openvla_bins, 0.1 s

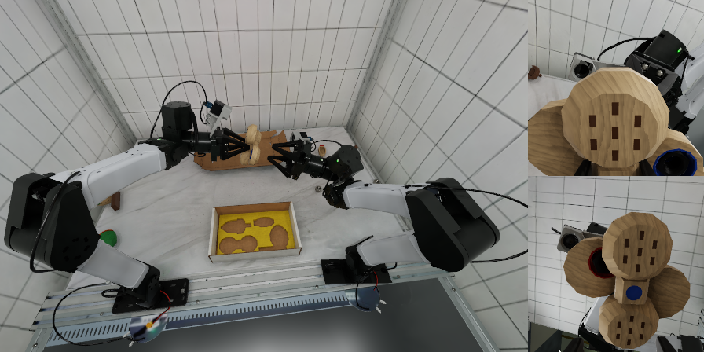R 28 -64 567, -95 -29 -6, -22 57 79, 46. L -52 -88 573, 99 4 12, 8 54 -84, 28. Camera 675, 0 -66 -75

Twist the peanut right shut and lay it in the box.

128 128 128 129 128 128 128 128 128 127 129 129 128 47
